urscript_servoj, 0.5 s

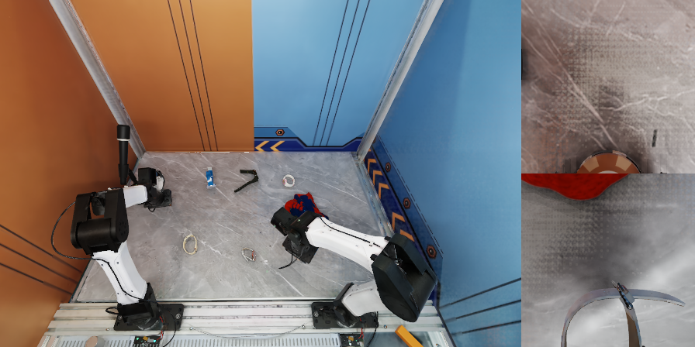R joints 42 81 47 -56 11 80, 185 -181 63, 15 -14 -98, -61 -79 2, 38. L joints 9 112 64 -14 1 0, 435 375 22, 47 7 -88, 15 -99 0, 49. Camera -133 -31 855, 66 -1 -75, -1 -100 1
servoj([0.7372, 1.4211, 0.8274, -0.9760, 0.1920, 1.3889]) # right
rq_move(157) # right
servoj([0.1548, 1.9490, 1.1153, -0.2499, 0.0145, 0.0064]) # left
rq_move(128) # left

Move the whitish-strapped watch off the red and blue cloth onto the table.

servoj([0.8562, 1.3975, 0.6195, -0.8069, 0.2038, 1.5379]) # right
rq_move(204) # right
servoj([0.1531, 1.7846, 1.1101, -0.4098, 0.0111, 0.0077]) # left
rq_move(126) # left
